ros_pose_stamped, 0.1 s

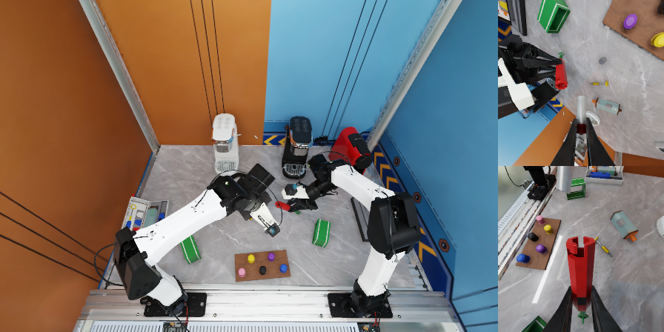R 302 -93 131, -17 69 -70, 97 25 1, 24. L 259 25 224, 41 -31 -86, -44 76 -48, 13. Camera -123 59 877, 64 1 -76, 1 -100 0
right_pose: {position: {x: 0.3020, y: -0.0925, z: 0.1312}, orientation: {x: -0.564, y: -0.729, z: -0.240, w: 0.304}}
right_gripper: {position: 0.0242}
left_pose: {position: {x: 0.2595, y: 0.0254, z: 0.2244}, orientation: {x: -0.272, y: 0.925, z: -0.212, w: 0.157}}
left_gripper: {position: 0.0128}

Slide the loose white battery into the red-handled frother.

right_pose: {position: {x: 0.3021, y: -0.0925, z: 0.1309}, orientation: {x: -0.565, y: -0.729, z: -0.240, w: 0.303}}
right_gripper: {position: 0.0005}
left_pose: {position: {x: 0.2712, y: 0.0105, z: 0.2407}, orientation: {x: -0.229, y: 0.924, z: -0.218, w: 0.216}}
left_gripper: {position: 0.0000}
